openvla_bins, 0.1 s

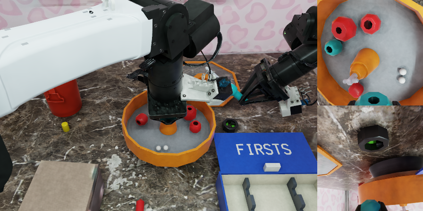R 208 -19 657, -68 52 52, -13 61 -78, 16. L 18 12 551, 6 48 87, 6 87 -48, 34. Camera 543, 0 -71 -70

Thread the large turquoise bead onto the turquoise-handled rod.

128 128 128 128 128 128 1 133 116 131 144 131 145 60
